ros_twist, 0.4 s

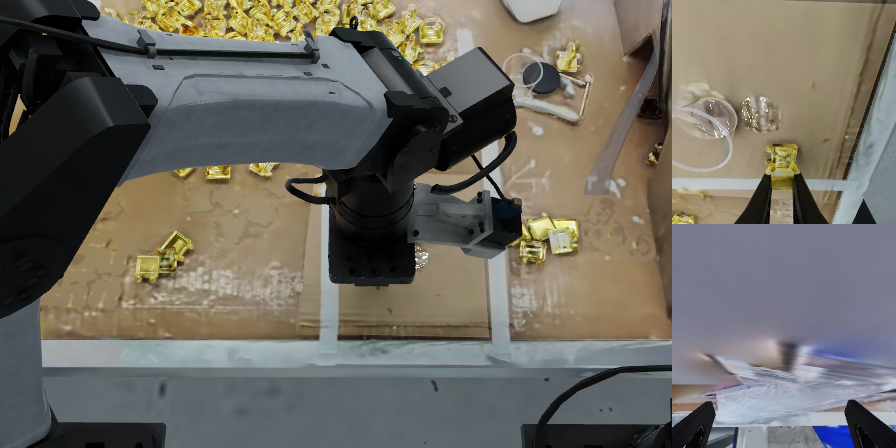R 105 -529 240, 83 -2 -56, -1 -100 4, 94. L 178 -21 32, -1 0 -100, -100 1 1, 17. Camera -114 0 721, 43 1 -90, 1 -100 -1

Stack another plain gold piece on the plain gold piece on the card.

right_twist: {linear: {x: 0.000, y: 0.000, z: 0.000}, angular: {x: 0.00, y: 0.00, z: 0.00}}
right_gripper: {position: 0.095}
left_twist: {linear: {x: 0.000, y: -0.001, z: -0.016}, angular: {x: -0.02, y: 0.00, z: -0.02}}
left_gripper: {position: 0.011}
